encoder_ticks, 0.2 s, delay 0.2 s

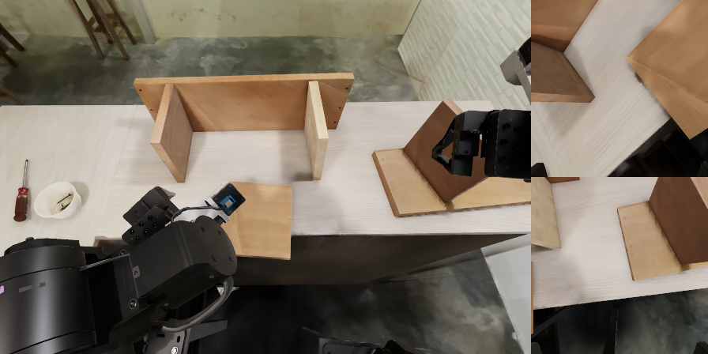R joints -13 77 96 -83 -6 -11, 276 -278 307, 47 0 -88, -2 -100 -1, 95. L joints -59 56 53 -64 -37 -6, 191 109 201, 68 4 -73, -52 -69 -51, 95. Camera 75 -22 578, 48 5 -88, 9 -100 -1
1897,2919,3143,1108,1982,1924,95,1377,2680,2649,1320,1628,1984,95

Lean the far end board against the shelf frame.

1805,3009,3181,1135,1907,1767,87,1210,2753,2571,1389,1500,1960,95
